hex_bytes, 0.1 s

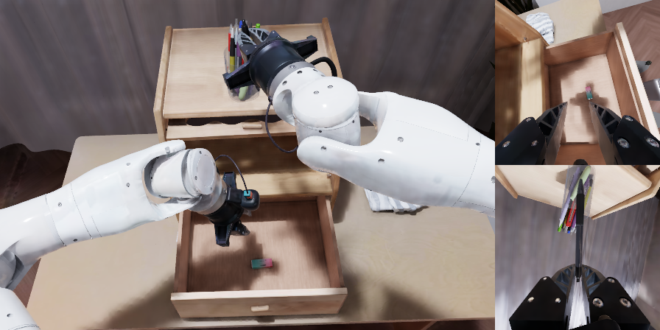R -10 400 548, -36 15 92, -91 15 -38, 8. L -25 763 397, 40 91 12, -9 16 -98, 33. Camera 983, -2 81 58, 100 3 0

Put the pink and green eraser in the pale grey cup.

7AF7FC87A8397AB84AFFF7F08318797CB83378D9C8
